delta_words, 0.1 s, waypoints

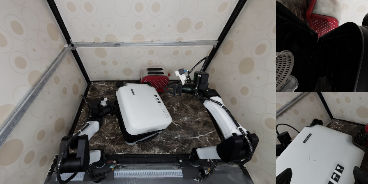R 188 522 483, -88 27 39, 47 47 74, 91. L -135 688 473, 69 22 69, 7 -97 24, 0. Camera 870, 0 76 64, 100 0 0

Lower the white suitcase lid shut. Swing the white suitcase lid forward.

R right 7 up 12 away 8 tipaway 3 cw 2 tipright 1 open 1 L left 11 down 28 near 10 tipaway 8 cw 4 open 1
